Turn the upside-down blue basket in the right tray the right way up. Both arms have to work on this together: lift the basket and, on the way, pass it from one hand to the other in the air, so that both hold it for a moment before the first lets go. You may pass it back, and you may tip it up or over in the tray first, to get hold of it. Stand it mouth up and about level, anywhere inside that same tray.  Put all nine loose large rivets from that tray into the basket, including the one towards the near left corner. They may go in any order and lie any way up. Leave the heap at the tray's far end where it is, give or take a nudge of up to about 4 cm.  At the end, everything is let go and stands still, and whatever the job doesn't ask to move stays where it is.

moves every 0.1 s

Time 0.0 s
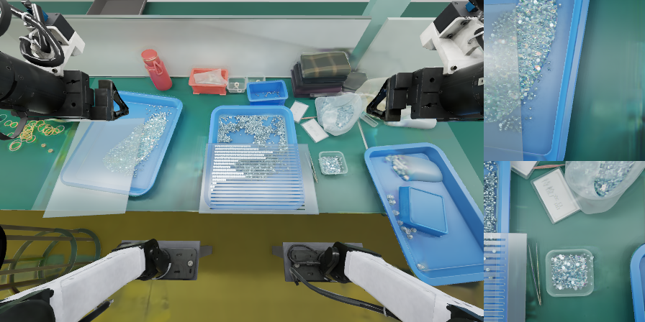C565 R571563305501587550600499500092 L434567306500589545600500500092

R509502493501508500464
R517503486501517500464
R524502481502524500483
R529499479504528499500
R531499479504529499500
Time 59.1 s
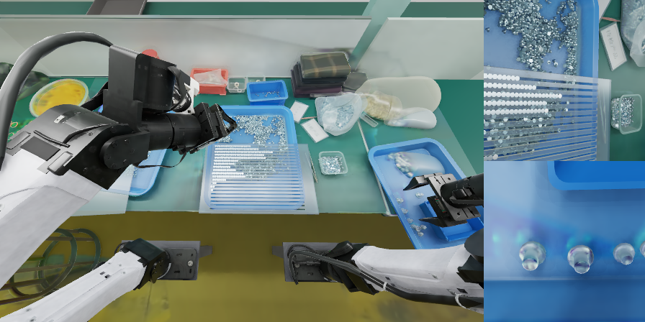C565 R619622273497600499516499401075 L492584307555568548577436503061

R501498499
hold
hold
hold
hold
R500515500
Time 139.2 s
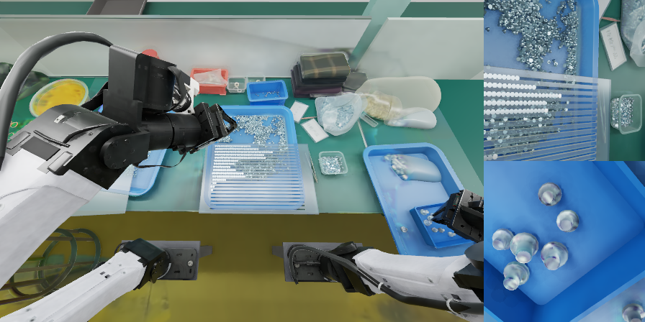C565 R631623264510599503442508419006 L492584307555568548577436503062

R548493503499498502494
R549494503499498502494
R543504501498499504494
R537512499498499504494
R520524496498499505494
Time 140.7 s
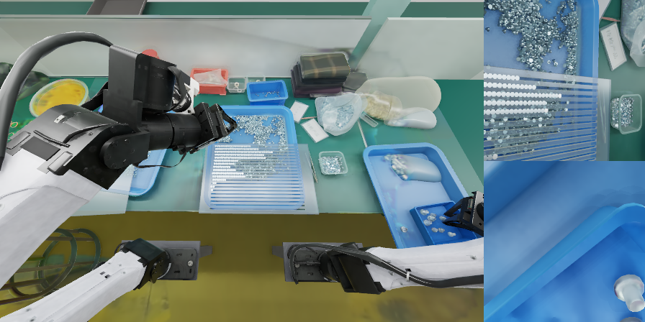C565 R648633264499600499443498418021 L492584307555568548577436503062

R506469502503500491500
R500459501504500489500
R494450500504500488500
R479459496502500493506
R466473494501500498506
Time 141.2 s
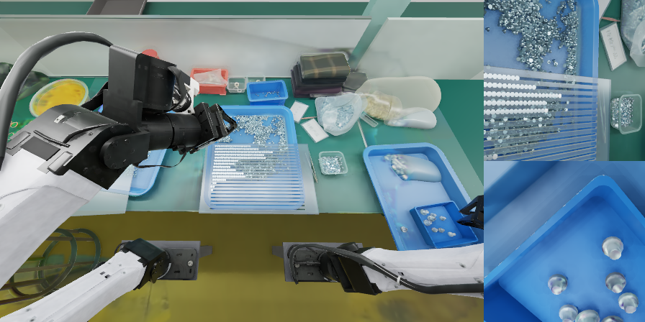C565 R646622263508600502443506418025 L492584307555568548577436503062

R465486494500500501500
R464493495499500502500
R463496496499500502500
R462497495499501502500
R474494499
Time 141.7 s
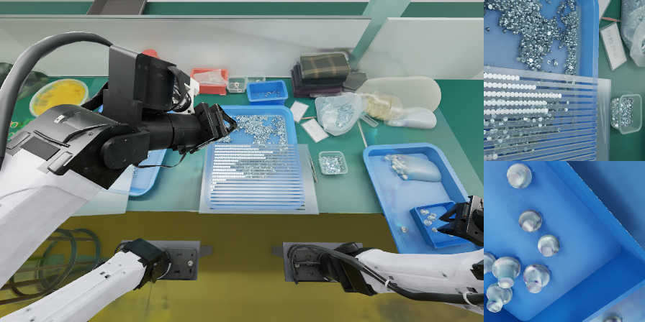C565 R631623259501600500443501418026 L492584307555568548577436503062

R479494500500501500500
R480496500
R478497500
R481496501500501499500
R486495502
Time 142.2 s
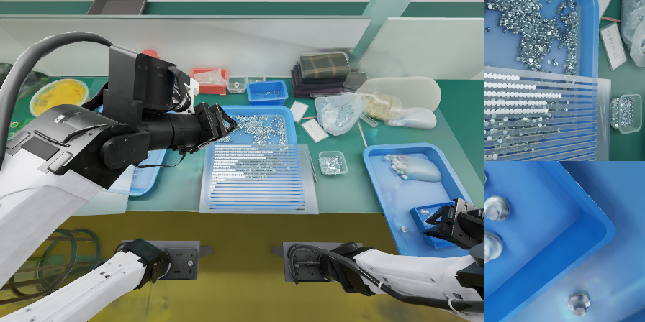C565 R623625258498600499443498418026 L492584307555568548577436503062

R489495502501501499500
R489495502
R490495502
R489495502501501499500
R491495503
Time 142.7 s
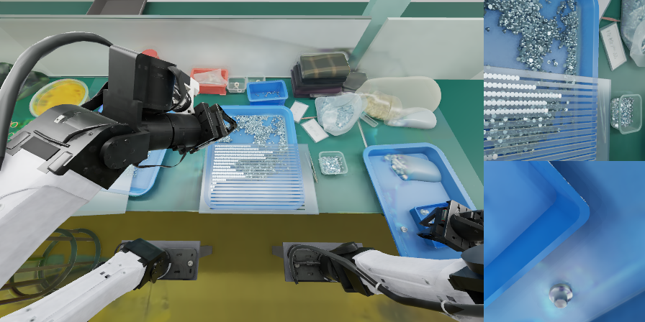C565 R620625256497600498443497418026 L492584307555568548577436503062

R493494504
R495494504
R497493504
R497493504
R497493504
R497493504
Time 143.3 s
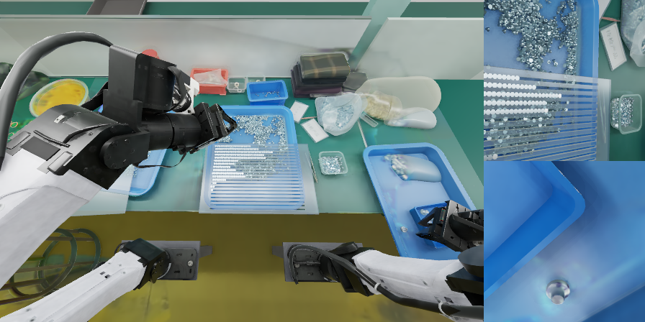C565 R619625257498600499443498418026 L492584307555568548577436503062

R497495504
R498498503
R498500501
hold
hold
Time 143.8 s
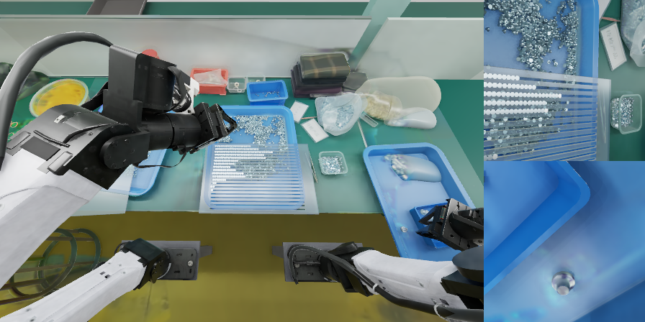C565 R619624258499600500442499419027 L492584307555568548577436503062

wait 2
R499509500
R499517500
R500521499
R500519500
R500518499
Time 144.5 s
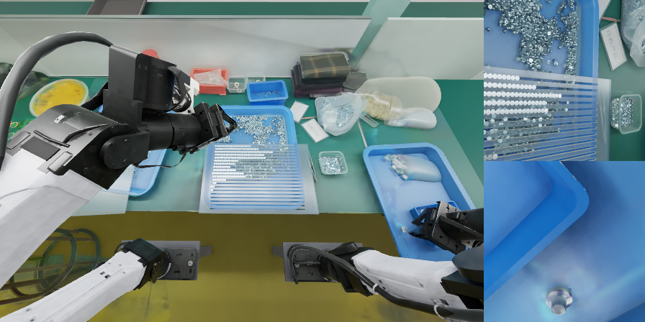C565 R618629257500600500442500419027 L492584307555568548577436503062

R500517499
R500515499
R500514499
R500514499
R500514499
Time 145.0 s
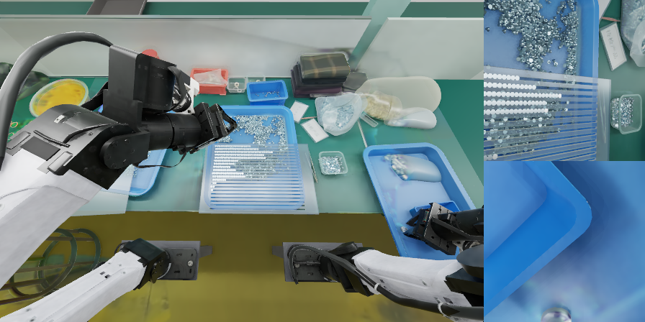C565 R618633257500600500442500419027 L492584307555568548577436503062

R500512499
R501509500
R501507500
R501506500
R501506500
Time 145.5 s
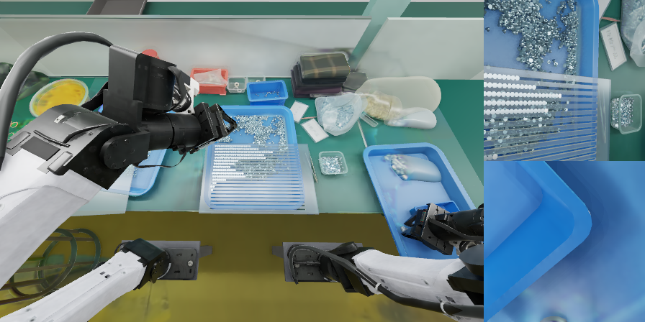C565 R618635257499600500442499419027 L492584307555568548577436503062

R501506500
R500504499
R500502499
hold
R501501500500500500473
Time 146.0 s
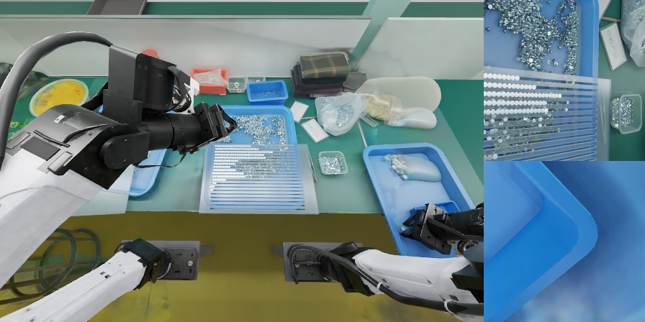C565 R618636257498600499442499419017 L492584307555568548577436503062

R500501500500500500473
R500500500500500500492
R500500500500500500493
R500500500500500500493
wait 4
R505484502502500493493
R511468504505500486493
R522457508506497483493
R530453511505494484493
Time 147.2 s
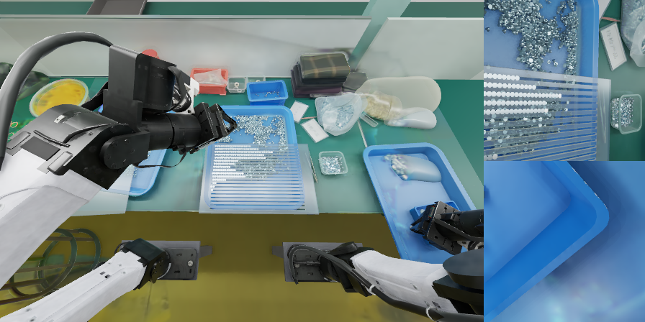C565 R621629258509600503443508418008 L492584307555568548577436503062

R539465515502490492493
R544474517499486497493
R544484517498485501493
R542491516497484502493
R544492517497483501493
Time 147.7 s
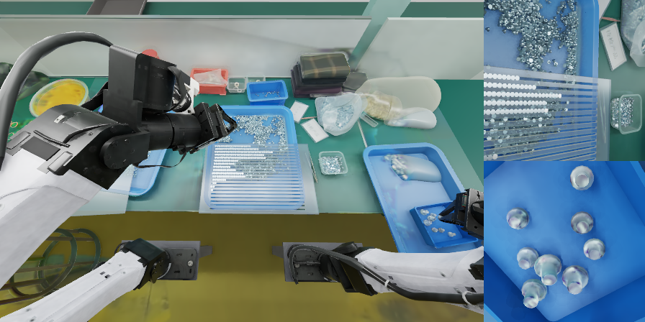C565 R637623265508600503455506411008 L492584307555568548577436503062

R544494517497483501493
R537504514497484503493
R530512511497486503493
R515523505497490504493
R505529502497494504493
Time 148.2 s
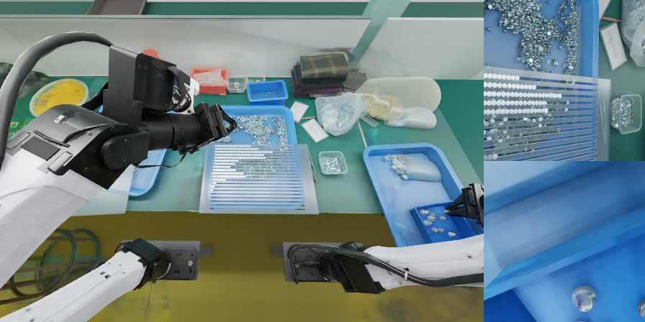C565 R648630269500600500469500405008 L492584307555568548577436503062

R502518500498496502493
R500508500499497501493
R500501499499498500515
R501499500499498500515
R501499500499498500511
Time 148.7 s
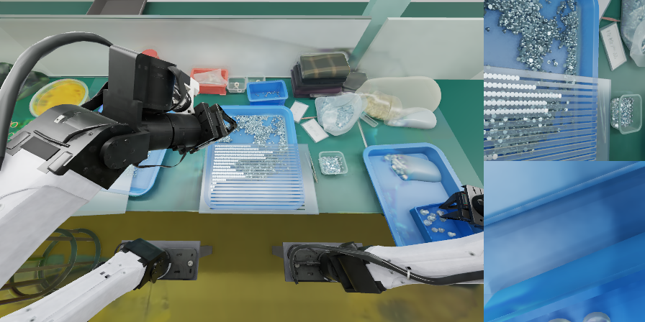C565 R648634269498600500470499404021 L492584307555568548577436503062

hold
hold
hold
R504481501502500494500
R508463503504500489500
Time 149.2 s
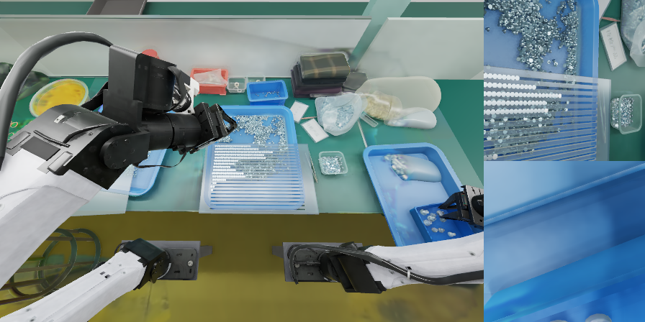C565 R648633269498600500472499404021 L492584307555568548577436503062

R503446501504498486506
R499434500504495484506
R488432496501492485500
R479436494498489488500
R471439490496486489500
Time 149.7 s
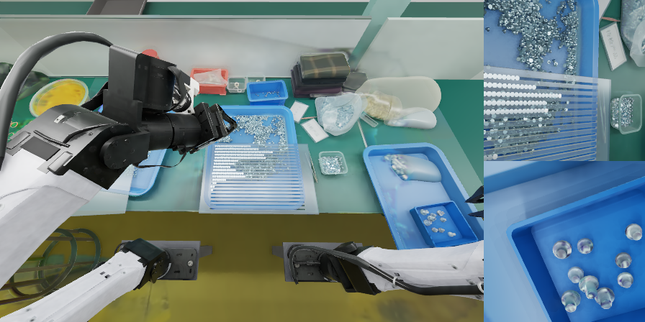C565 R644611268512599502481504402027 L492584307555568548577436503062

R467440488496483488500
R463439486495481486500
R459441484494480486500
R472461488495486490500
R487481492497492494500
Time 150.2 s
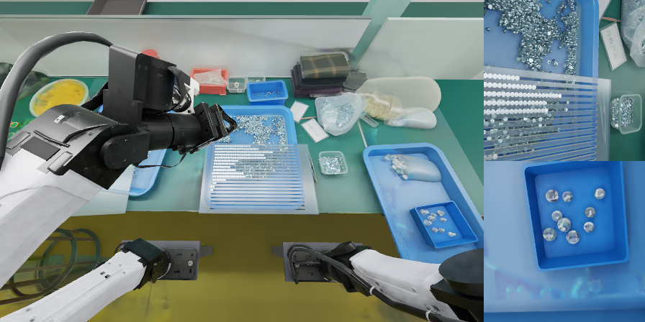C565 R630589264527596502503501400027 L492584307555568548577436503062

R496497496498497498500
R497500497
R497500498
R497500498
R497500498
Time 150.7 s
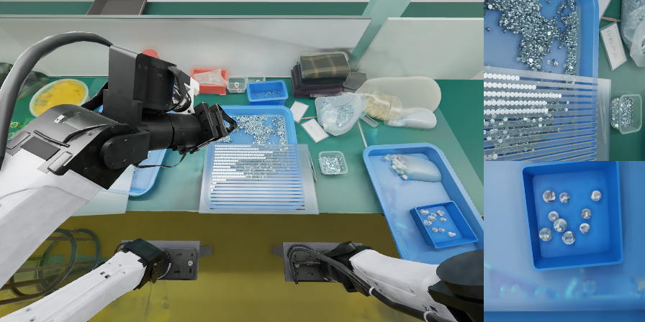C565 R630589264527596501505500400027 L492584307555568548577436503062

R497499498
R498498499
R499497499
R499498500
hold
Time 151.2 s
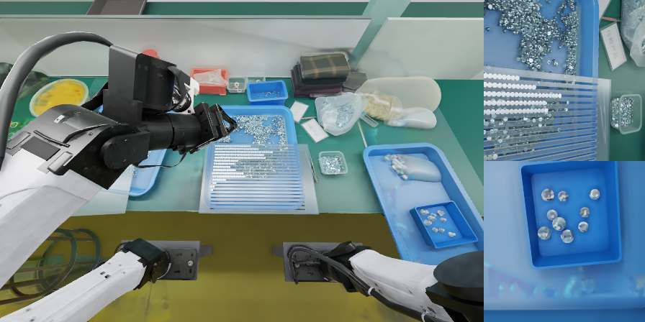C565 R630589263528596501505500400027 L492584307555568548577436503062

hold
hold
hold
hold
hold
